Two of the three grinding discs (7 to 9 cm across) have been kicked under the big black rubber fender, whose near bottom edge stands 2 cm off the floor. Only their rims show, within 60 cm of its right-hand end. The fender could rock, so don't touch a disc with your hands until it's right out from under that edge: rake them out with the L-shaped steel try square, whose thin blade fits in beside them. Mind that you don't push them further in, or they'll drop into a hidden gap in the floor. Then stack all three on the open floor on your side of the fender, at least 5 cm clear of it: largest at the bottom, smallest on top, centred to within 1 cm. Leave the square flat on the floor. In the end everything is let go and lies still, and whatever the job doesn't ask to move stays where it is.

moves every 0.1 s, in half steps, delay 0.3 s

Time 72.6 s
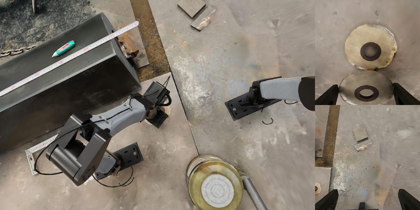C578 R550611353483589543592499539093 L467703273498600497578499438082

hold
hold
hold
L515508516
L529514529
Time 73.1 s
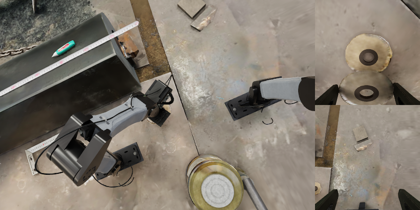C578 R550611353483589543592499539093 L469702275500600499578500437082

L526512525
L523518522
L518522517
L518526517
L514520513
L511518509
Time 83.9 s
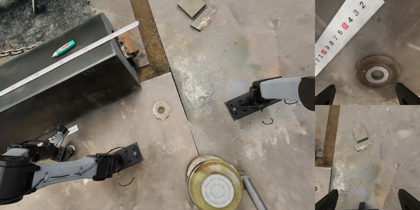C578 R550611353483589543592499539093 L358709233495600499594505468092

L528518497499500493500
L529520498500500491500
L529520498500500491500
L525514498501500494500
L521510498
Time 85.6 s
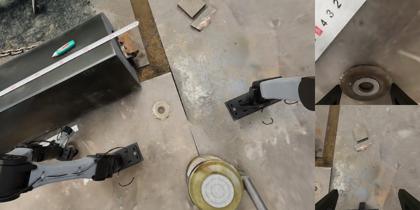C578 R550611353483589543592499539093 L362713232500600498595499468074

L505502503
L505502503
L505502503
L505502503
L505502503
L505502503
L505502503
L505502503
L505482503
L505464503501496498490
L525450514
L534442527503492508490
L542444533502492510490
L556462541501492507490
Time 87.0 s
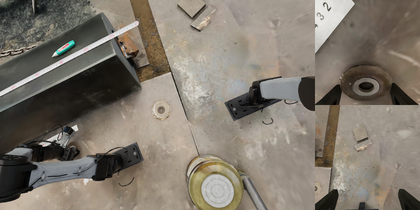C578 R550611353483589543592499539093 L365711232504600497595495468074

L563476544502492505490
L571486546503490503490
L547488532502490505490
L544488533504490506490
L550488540504490506490
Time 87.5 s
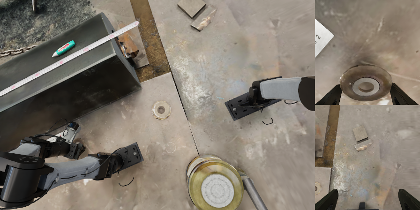C578 R550611353483589543592499539093 L379706238503600497595496470074

L565488545504490506490
L545490536504488506490
L546492534504486506490
L554492540505486504490
L569492542505486504490
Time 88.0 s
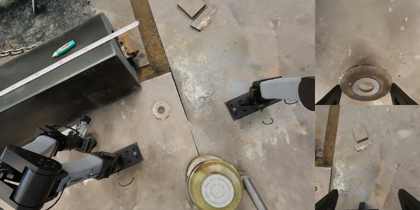C578 R550611353483589543592499539093 L392705244503600497596496471074

L549490533505484504490
L551492532505484503490
L560492536504486502490
L576492540504488502490
L556492530504484502490
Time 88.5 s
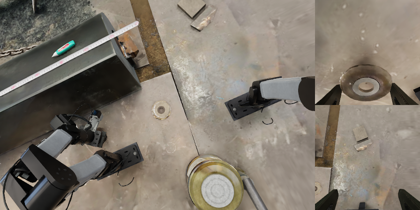C578 R550611353483589543592499539093 L403705250501600498596499473074

L557492529504482502490
L565490530504484500490
L578490531504486500490
L558490527504484500490
L560492523503484499490
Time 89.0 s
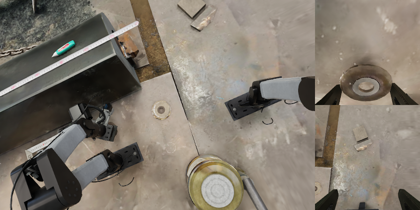C578 R550611353483589543592499539093 L417704257500600498596499471074

L568490529503486499490
L581488535504488500490
L560486536505486498490
L563484540507486499490
L574484541505490498490
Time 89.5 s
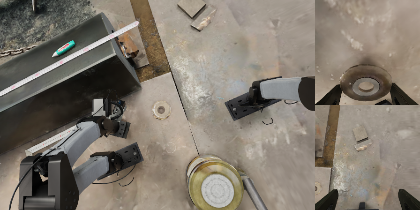C578 R550611353483589543592499539093 L431704259500600497596499470074

L588484543505494498490
L567484537505490498490
L571484533505490498490
L579484530505492498490
L591484533506496496490
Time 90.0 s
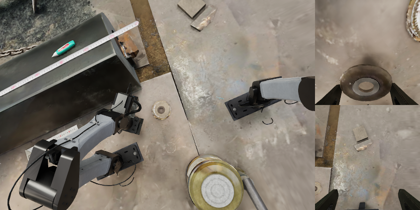C578 R550611353483589543592499539093 L445703264500600498596499471074

L573484529506494496490
L564486523503494497490
L558486518503498497490
L560486519
L553486518504502495490
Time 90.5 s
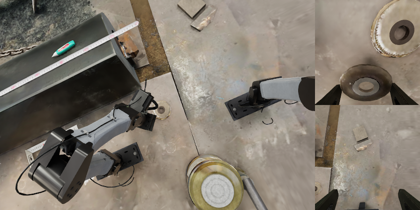C578 R550611353483589543592499539093 L457703267500600498595500470074

L547488517
L540488514
L538488513503502497490
L538488513
L538488513
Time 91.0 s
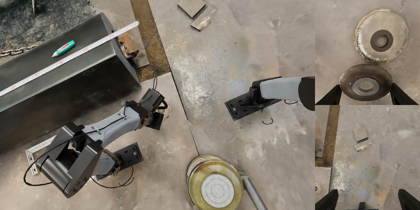C578 R550611353483589543592499539093 L464703268500600498595500468074

L538486513504502495490
L532486512
L525488512
L522488510
L522488510
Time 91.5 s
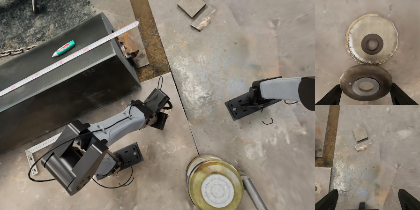C578 R550611353483589543592499539093 L468702269500600498594500466074

L522488510
L522488510
L517492510
L509494504
L504498502
hold
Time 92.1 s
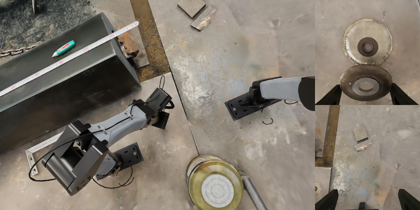C578 R550611353483589543592499539093 L470701270501600500594499466074

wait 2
L507506523
L513514543500504500490
L511514538
L504520535
L500524533502500501490
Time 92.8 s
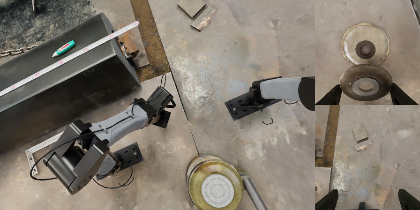C578 R550611353483589543592499539093 L472702272501600499594499466074

L500528533
L496522527
L494520522
L492518516
L492520512
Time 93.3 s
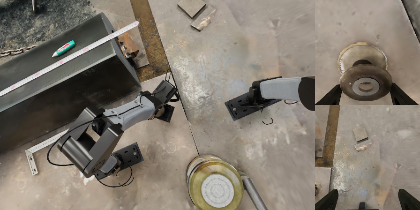C578 R550611353483589543592499539093 L474706277500600498594499465074

L490516508
L488518508
L488520508
L487518505
L484514501
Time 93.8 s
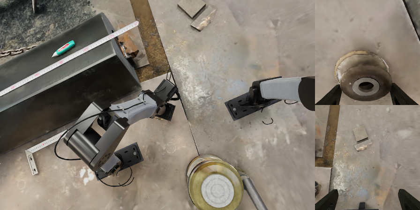C578 R550611353483589543592499539093 L475709278501600499594499465074

L485508504
L485506504
L484506501
L486506502
L487506500
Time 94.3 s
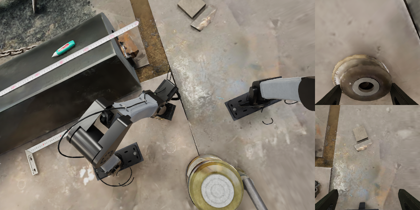C578 R550611353483589543592499539093 L475711279501600499594499465074

L488506497
L491504496
L492504494
L494504493
L495502496
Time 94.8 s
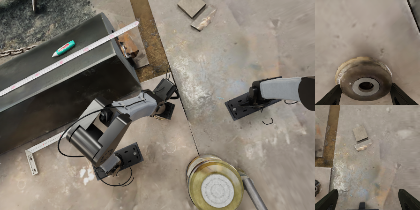C578 R550611353483589543592499539093 L475711280501600500594498465074

hold
hold
hold
L500500500500498500519
L500500500500498500519
L500500500500498500517
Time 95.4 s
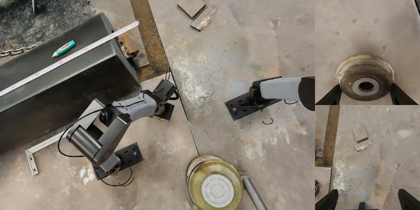C578 R550611353483589543592499539093 L474711279501600499594499465074

hold
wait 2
L505488509504498495500
L512474517510500493500
L518462524513500491500
L524448529517500486500
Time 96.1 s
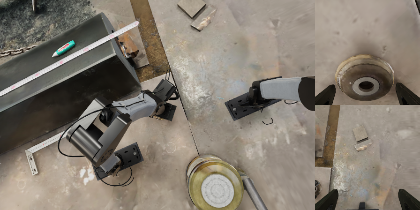C578 R550611353483589543592499539093 L474712279501600499594499466092

L517412512515498487500
L505382489510498492500
L499362469508500493500
L501358463510502492500
L510402478510504492500
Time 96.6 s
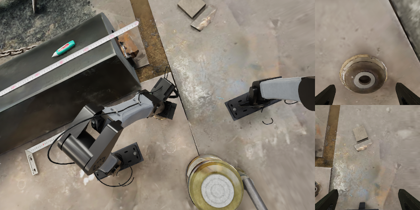C578 R550611353483589543592499539093 L474701279504600503594497467092

L520444500510504492500
L520474509507502494500
L518478508506502496500
L520478509506504496500
L520478509506504496500
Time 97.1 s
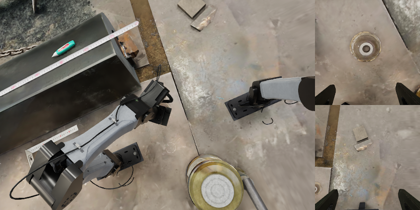C578 R550611353483589543592499539093 L471686274505600504595496468092

L517482512506502496500
L509486509506502496500
L505492504
L504494502
hold
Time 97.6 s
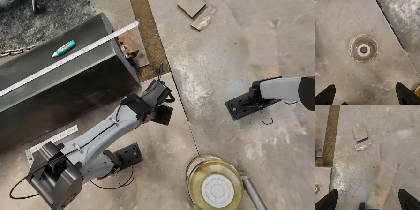C578 R550611353483589543592499539093 L473684275506600506594496467092

hold
hold
hold
hold
hold
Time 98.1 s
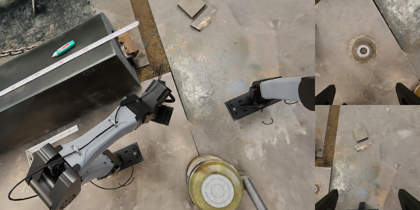C578 R550611353483589543592499539093 L474683275507600507594496466092

hold
hold
hold
hold
hold
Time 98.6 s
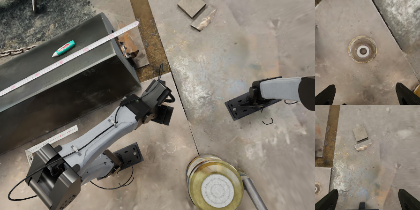C578 R550611353483589543592499539093 L474683275507599507594496466092

hold
hold
hold
hold
hold
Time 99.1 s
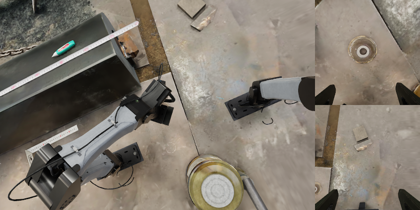C578 R550611353483589543592499539093 L474683275507599507594496466092

done
